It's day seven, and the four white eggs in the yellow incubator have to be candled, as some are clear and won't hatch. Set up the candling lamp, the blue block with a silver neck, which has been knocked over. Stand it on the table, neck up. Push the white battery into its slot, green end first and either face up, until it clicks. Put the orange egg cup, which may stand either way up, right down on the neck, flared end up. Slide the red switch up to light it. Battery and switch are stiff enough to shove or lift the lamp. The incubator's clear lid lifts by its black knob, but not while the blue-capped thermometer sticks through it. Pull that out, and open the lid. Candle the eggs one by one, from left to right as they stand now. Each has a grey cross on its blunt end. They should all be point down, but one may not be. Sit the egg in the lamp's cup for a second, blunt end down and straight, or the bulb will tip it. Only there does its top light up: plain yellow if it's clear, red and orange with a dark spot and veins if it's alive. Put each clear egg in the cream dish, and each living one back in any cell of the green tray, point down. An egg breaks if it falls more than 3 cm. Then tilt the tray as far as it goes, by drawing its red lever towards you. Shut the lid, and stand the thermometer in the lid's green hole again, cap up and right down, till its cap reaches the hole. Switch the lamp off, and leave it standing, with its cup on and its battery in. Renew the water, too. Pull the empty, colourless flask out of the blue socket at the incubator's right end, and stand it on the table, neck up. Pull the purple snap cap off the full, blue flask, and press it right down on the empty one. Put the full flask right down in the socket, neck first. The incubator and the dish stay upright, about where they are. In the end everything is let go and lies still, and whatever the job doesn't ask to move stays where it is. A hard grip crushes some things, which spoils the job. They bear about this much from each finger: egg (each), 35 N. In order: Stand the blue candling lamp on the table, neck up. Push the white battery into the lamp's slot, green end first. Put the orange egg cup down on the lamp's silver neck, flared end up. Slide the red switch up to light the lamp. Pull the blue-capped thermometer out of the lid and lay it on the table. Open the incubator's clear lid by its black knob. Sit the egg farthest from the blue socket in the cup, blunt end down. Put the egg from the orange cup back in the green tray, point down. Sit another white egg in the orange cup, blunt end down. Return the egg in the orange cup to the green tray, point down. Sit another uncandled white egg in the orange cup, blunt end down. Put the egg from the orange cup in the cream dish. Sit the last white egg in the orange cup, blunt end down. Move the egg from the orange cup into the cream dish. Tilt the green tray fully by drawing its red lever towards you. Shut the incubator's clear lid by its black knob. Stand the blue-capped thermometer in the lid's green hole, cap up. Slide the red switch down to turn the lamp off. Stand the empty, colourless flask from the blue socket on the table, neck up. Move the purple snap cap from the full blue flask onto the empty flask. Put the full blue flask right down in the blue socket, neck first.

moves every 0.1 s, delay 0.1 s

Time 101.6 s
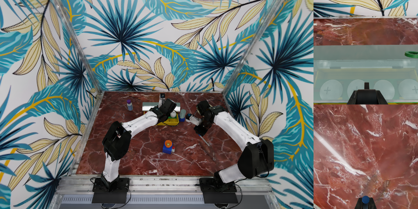C551 R568693345494600503565502576007 L509681391499566575600501501020

R522528483491497486500 L502491519
R520527484491497486500 L502492519
R518531488493497488500 L502493520
R516533492495498489500 L502494521
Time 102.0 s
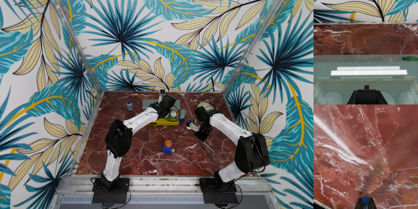C551 R574704339507599490565503576007 L509679397499566575600501501020

R513528495497498492500 L502495519501501499500
R508527500499498495500 L502496522
R503525504502498498500 L502496525
R502523505503499499500 L502497531
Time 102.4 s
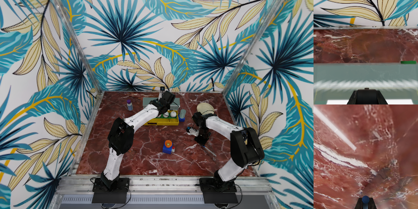C551 R578714336515598485565502576007 L509678403499566575600501501020

R501519506503499500500 L502498530
R500511508503499500500 L502499522
R499505507503499501500 L502500518
R499501507503499501500 L502500516
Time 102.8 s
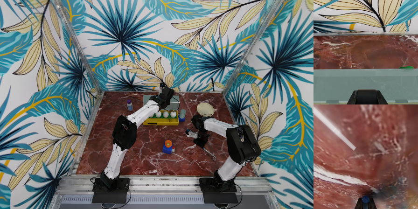C551 R578720336516597484564502576007 L509678410499566575600501501020

R499499506504499501500 L502500516
R499499506504499501500 L502500515
R499499506503499501500 L502500514
R499499506503499501500 L502500514
